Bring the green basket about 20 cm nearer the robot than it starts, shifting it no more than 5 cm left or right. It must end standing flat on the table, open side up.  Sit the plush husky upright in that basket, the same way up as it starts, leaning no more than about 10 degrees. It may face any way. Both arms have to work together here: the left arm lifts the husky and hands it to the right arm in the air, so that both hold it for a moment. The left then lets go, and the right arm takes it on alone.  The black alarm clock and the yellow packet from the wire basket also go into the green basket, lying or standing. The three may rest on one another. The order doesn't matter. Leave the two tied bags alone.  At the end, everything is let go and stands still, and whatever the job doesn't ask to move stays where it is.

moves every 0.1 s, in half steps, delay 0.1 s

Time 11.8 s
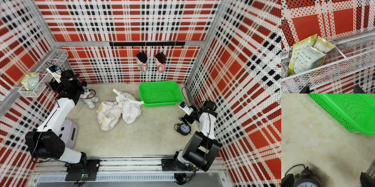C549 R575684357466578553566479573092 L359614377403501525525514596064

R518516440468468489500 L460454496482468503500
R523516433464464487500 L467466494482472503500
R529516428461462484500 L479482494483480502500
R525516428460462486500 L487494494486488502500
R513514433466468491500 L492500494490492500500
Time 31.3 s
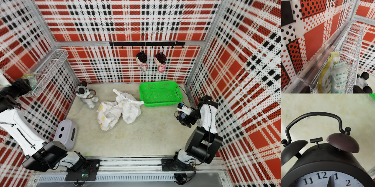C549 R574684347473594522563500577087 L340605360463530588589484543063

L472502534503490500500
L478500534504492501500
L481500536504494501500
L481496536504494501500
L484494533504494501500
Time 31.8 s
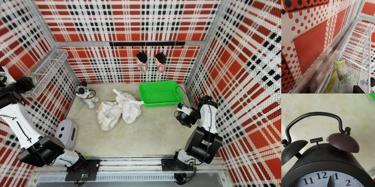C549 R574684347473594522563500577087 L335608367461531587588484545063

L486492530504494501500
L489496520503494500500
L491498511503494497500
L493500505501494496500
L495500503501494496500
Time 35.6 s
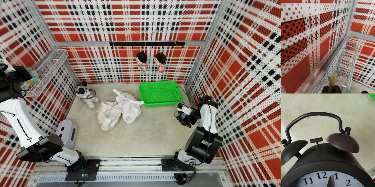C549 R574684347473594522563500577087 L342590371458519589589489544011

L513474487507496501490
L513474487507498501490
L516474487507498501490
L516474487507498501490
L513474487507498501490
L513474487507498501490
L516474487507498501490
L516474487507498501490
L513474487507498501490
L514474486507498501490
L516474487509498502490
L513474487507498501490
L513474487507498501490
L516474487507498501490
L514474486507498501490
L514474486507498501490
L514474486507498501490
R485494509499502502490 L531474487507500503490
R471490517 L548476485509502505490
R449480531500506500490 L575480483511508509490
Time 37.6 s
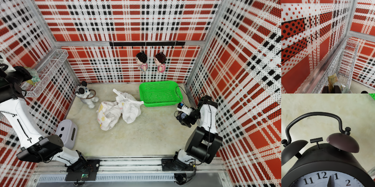C549 R572684348473594521563501578087 L345590370459518589590489543011

R437472544502508501490 L586482482511510512490
R435464553504512498490 L591480483512512514490
R461468546507514498490 L562476486511506512490
R462470547505516497490 L558480488510508513490
R457470550505516497490 L562490490507508513490
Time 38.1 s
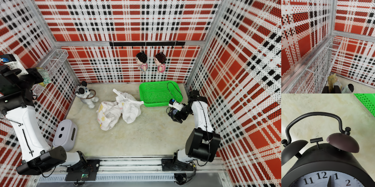C549 R559681353470593520564503577087 L361589368467512594594492534011

R444464560507514495490 L579498491507512513490
R456472555505512497490 L567492490506510512490
R459474554505516497490 L562488486508510512490
R457474557505518497490 L566490488507512511490
R445470566507516495490 L579504491504516511490
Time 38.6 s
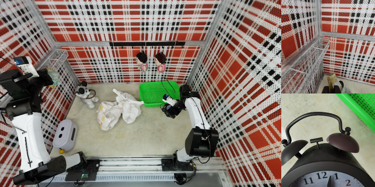C549 R547676360471593521566504575087 L376592368477509597597496523011

R454472558507514498490 L563500492505512509490
R459478564507516498490 L560502492504512508490
R459484570508516496490 L563504492504514508490
R451484584508516496490 L576510494502520507490
R458486572510514498490 L559508493502516507490
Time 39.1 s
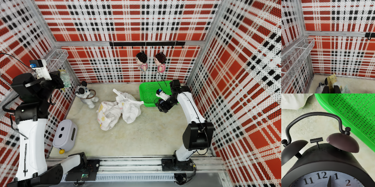C549 R535674369472593521569504572087 L392595367492509599600499508010

R467494579510514498490 L559508493502516504490
R472502586511516496490 L565510496502518504490
R467506602512514497490 L581516495500524503490
R472506586512512497490 L561510495500518503490
R480510586512512497490 L556510494502518504490
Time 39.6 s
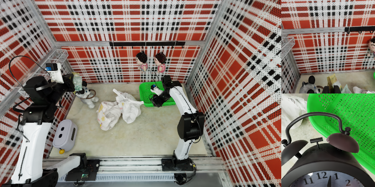C549 R527677381473594522573505568087 L407600367508512599600500492010

R485512593514512498490 L563510494502520504490
R482518606514512498490 L579518494500524503490
R485516593514510498490 L563510494502520501490
R484518590512508497490 L560512492500520503490
R483516592515508497490 L563512492500520503490
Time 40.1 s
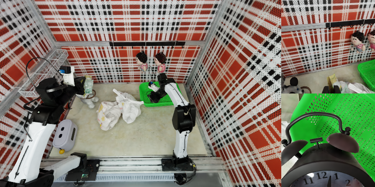C549 R524683394474594523576505564087 L420604367523514596597500477010

R480518605515510497490 L577516490500526503490
R485518586512508497490 L566514491500522503490
R487530580512508497490 L562516493499522504490
R488538575510508498490 L569518491499524504490
R485544586512508497490 L583526489496530505490
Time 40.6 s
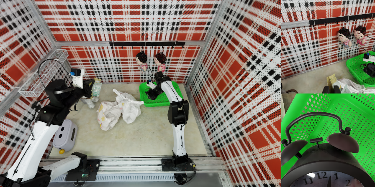C549 R521690406474593525578505562087 L433608365537516592593501462010

R487536577512506497490 L567524493496524505490
R490548564512506497490 L567526493495524506491
R492552558512504497490 L571526488495526506491
R492562565515504497490 L585530483494532508491
R493552556514504496490 L564526487495526506491
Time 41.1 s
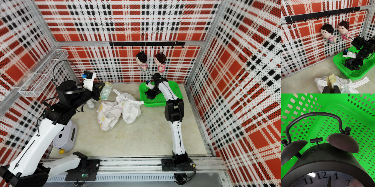C549 R519701415474593526579505561087 L447613363552521583585502447009

R494546549512504497490 L564528487494526508491
R494532546515502497490 L571530482494528508491
R494526546517502498490 L584536475492532509491
R496532540514502498490 L589540472491536511491
R497538533511502496490 L585538471490536512491
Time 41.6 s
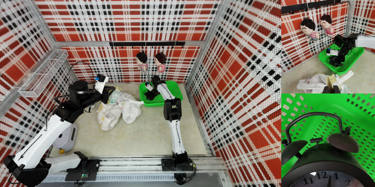C549 R518709419474593528580504560087 L459619360563527573575502434009

R499540527508502496490 L581536470490534512491
R498530524508502496490 L582532468490534512491
R498520524508502496490 L583526464491536511491
R500510523510502498490 L576520466492534509491
R500508523510502498490 L563518469494530508491
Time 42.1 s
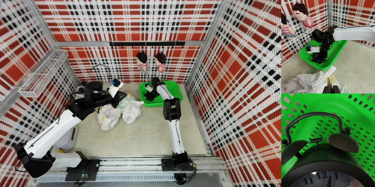C549 R518713420474593528580504560087 L477628355575539553558501418009

R500508523510502498490 L551514472495524506491
R499506520508502496514 L533502478497518503491
R499506520508502496506 L520494485499512502491
R499506520508502496505 L509488489500506500491
R501506518508502496500 L508488491
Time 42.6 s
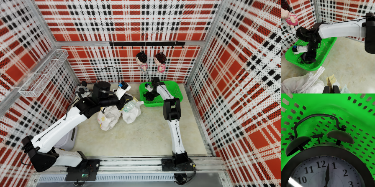C549 R518713420474592529580504560091 L483631353578542545550500414009

R501506518507502495500 L506490492
R500506516507502495500 L506490492
R504492511505502497500 L506490492
R509476505505502497500 L506490492
R518450494508498493500 L506490492
R527426483509494492500 L505492494
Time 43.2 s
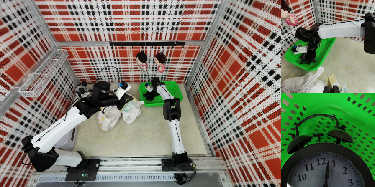C549 R518714420474593528580504560091 L483631353579542545550500413009

R530402475510490490500 L504496495
R534392473515478484500 L504496495
R542402467515468478500 L504496495
R550424460513460472500 L504496495
R553440456512456466500 L503496497
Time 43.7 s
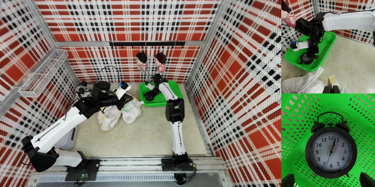C549 R521697413475592529570497571091 L483630352579542545550500413009

R553446456510454465500 L503496497
R553444456513452464500
R554444458515450466500
R555448457516450464500
R557460458516450464463
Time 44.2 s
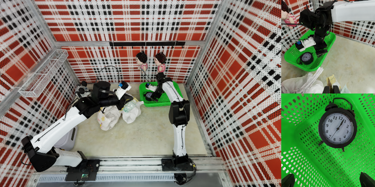C549 R528688403482594528545483588091 L483630352579542545549500413009

R558472457514452463462
R558486457513452464479
R556492463516454467500
R546494478517464473500
R539492490517470475500
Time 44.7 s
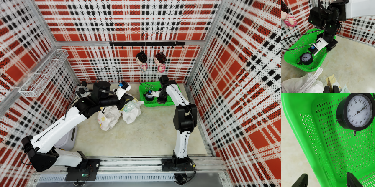C549 R535687392488596525517477596054 L483630352579542544549500413008

R534492499518476478500
R534494499515478481500
R534494499514482483500
R532490502513486484500
R526490503513490487500
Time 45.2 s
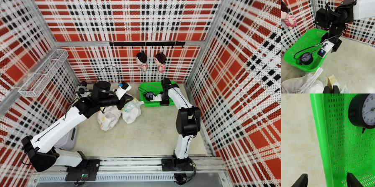C549 R538689388491596528499472596054 L483630352579542544549500413008

R526490503511490486500
R526492500511490486500
R528492500511490486500
R526490503510494488500
R522488508510498490500
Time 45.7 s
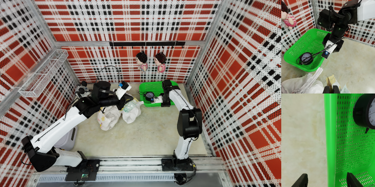C549 R540690386493595529491471595054 L483630352579542544549500413008

R520486511509500492500
R518488509508502493500
R518488509508502493500
R518488509508502493500
R517488508508502493500
R517488508508502493500
R517488508506502492500
R517488508506502492500
R517488508506502492500
R517488511508502493500
R517488511508502493500
